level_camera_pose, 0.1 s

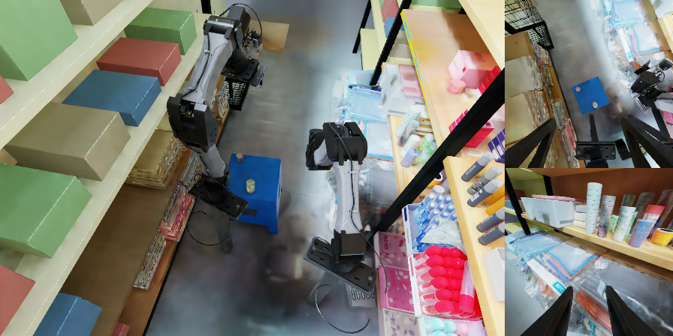R 403 841 752, 93 15 33, 35 -9 -93, 48. L -13 537 781, 27 87 42, 86 -2 -52, 92. Camera 1321, 0 79 61, 100 0 0
R601710438593515533535491407048 L497634445527587542586498448092

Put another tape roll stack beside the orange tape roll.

R592711438589519541543492410047
